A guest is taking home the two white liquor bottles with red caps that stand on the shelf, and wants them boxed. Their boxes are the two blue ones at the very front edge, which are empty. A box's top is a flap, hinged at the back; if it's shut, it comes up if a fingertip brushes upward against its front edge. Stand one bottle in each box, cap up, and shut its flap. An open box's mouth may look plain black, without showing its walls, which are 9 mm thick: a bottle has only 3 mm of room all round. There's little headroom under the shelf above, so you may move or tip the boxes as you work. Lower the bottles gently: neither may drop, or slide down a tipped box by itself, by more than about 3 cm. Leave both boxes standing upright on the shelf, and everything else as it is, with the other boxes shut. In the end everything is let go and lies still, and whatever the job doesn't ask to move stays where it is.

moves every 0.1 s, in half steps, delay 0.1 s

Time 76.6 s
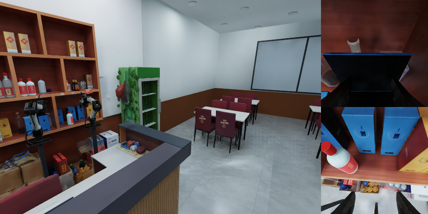C514 R206635790437566541557503582062 L105626723427531561563498577062

R510452515515508509500 L563482445494508499500
R510452515515508509500 L570510440486508496500
R510454515515508509500 L576532438481508492500
R510460515513506507500 L555532447482504494500
R509476511511506504500 L553532451482506494500
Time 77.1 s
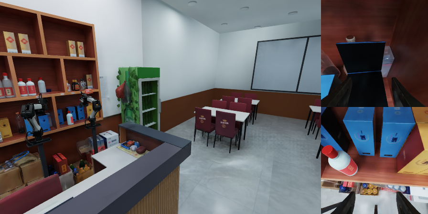C514 R206631791435562544558502581062 L120620715435532569572496569062

R506484511507504502500 L558536454482510494500
R503486508507504502500 L577540455481516495500
R503486508507504502500 L553532461485510497500
R503486508507504502500 L553532476483512495500
R503486508507504502500 L557538488481514495500
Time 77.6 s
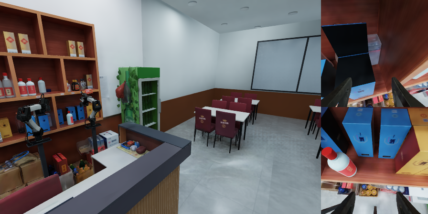C514 R207631792436562545559502581062 L133623711445538574580496560062

R503486508507504502500 L574536497481520495500
R503486508507504502500 L574530510482522496500
R503486508505504503500 L571524523482522496500
R503486508505504503500 L572518533483522495500
R503486508505504503500 L551506523490516497500
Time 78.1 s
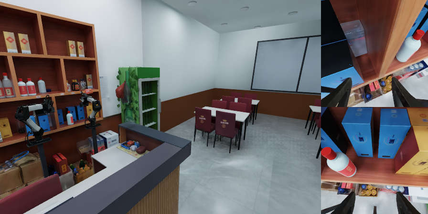C514 R207631792436562545559502581062 L147629714459549577588499547062

R502486506505502503500 L548504528492514496500
R502486506505502503500 L548506536492512496500
R502486506505502503500 L562508553489516496500
R502486506505502503500 L545508538492512499500
R501486504505502503500 L541506542493510498500
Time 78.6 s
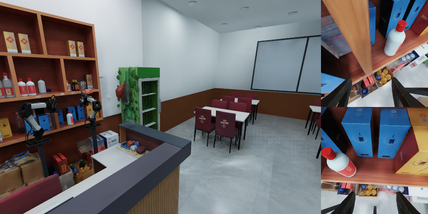C514 R207631792436562546559502581062 L158633723470556578593499537062

R501486504505502503500 L540506547493510498500
R501486504505502503500 L551506564492512496500
R499488506 L541506549493510498500
R498490504 L534506552496508498500
R499490506 L530504561497506500500
